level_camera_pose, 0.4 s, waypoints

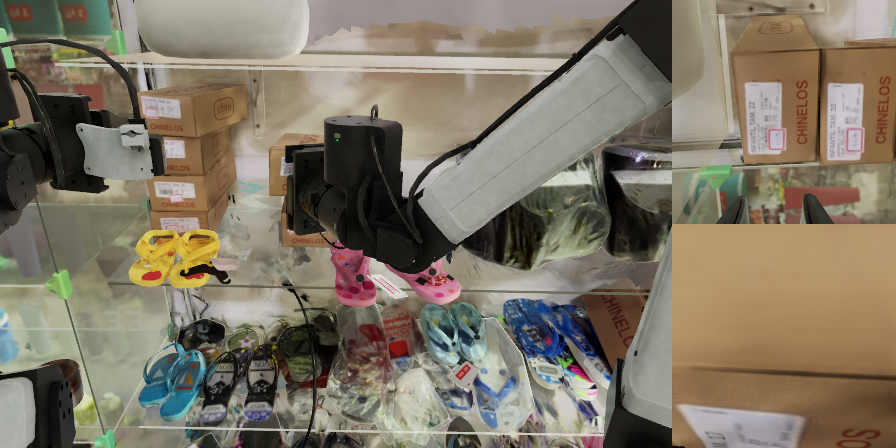R -53 174 562, -43 1 90, -2 100 -2, 59. L -265 112 533, 21 1 98, 0 100 0, 21. Camera 336, 1 40 92, 100 -2 0
R487544390457501590498600498059 L434528383521501598500600500021

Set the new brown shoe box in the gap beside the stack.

R462552413458499591502600502049 L434528383521500598500600500020
